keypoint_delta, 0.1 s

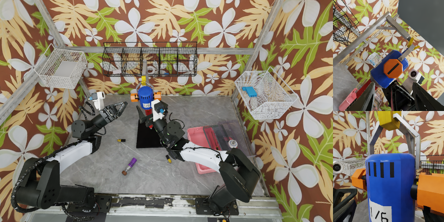R -84 510 465, -52 -32 79, 83 2 55, 92. L -188 502 454, 81 -40 43, 2 -71 -71, 56. Camera 871, 0 77 64, 100 0 0

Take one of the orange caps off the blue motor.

R491508514492514496497512504 L500501500500497498500504504
